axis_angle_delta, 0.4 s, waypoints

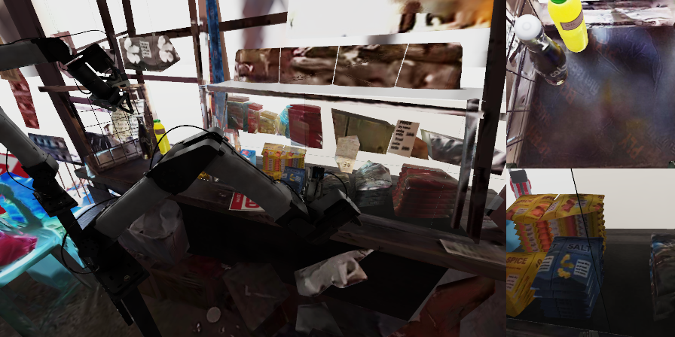R 442 -557 101, 87 48 -12, 48 -88 -7, 2. L 299 169 279, 54 14 -83, 25 -97 0, 91. Camera -56 -716 469, 71 50 -50, 58 -82 -1

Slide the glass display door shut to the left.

right position: 3.5 -2.6 2.8; rotation: -0.17 -0.84 0.52 3.7; gripper: 0.0
left position: -0.1 0.0 0.0; rotation: 0.51 -0.86 0.03 0.8; gripper: 9.1
